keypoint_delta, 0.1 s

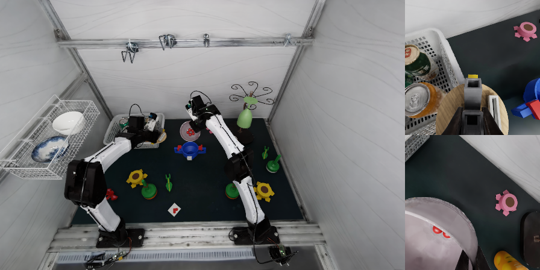R -25 668 634, -16 84 52, 81 -19 55, 5. L -257 705 615, 30 64 70, 92 1 -40, 20. Camera 882, 0 76 65, 100 0 0

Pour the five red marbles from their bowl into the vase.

R495502516500484523493486516 L500500500481500508518500492
